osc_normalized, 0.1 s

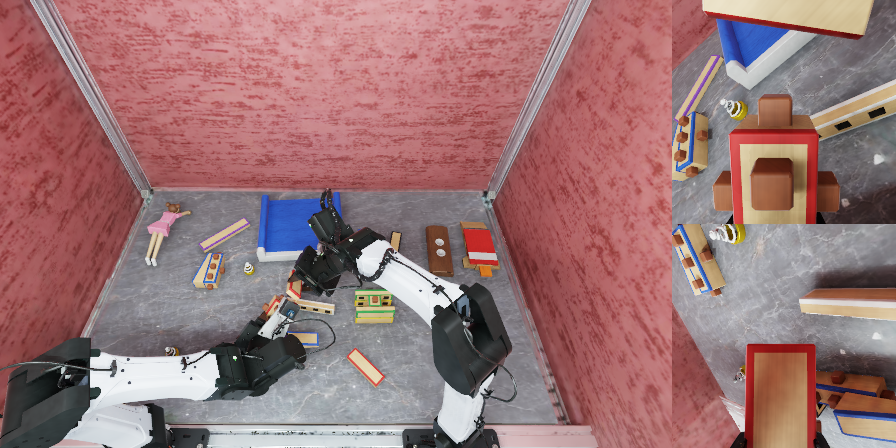R 304 25 158, 8 63 -77, -34 -71 -61, 31. L 237 90 108, 88 3 -48, -26 -81 -53, 31. Camera -126 -62 893, 64 0 -77, 0 -100 0

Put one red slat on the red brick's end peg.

[-0.005, 0.006, -0.003, 0.001, 0.000, 0.005, 1.00, 0.000, 0.000, 0.000, 0.001, -0.006, 0.002, 1.00]
